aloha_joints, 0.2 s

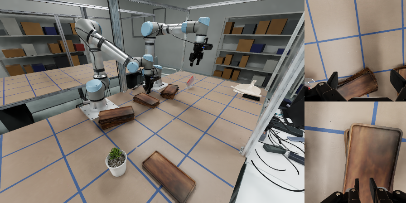R joints 133 -89 125 -127 -91 35, 224 15 108, 0 0 -100, 15 -99 0, 22. L joints -86 -91 -87 -92 88 12, 505 267 354, -6 -4 -100, -12 -99 5, 87. Camera 958 -691 592, -61 62 -50, 72 70 0
[-1.503, -1.584, -1.518, -1.612, 1.539, 0.206, 1.00, 2.324, -1.559, 2.182, -2.211, -1.581, 0.608, 0.25]

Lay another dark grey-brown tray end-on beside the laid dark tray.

[-1.503, -1.584, -1.518, -1.612, 1.539, 0.206, 1.00, 2.328, -1.555, 2.182, -2.213, -1.582, 0.615, 0.25]
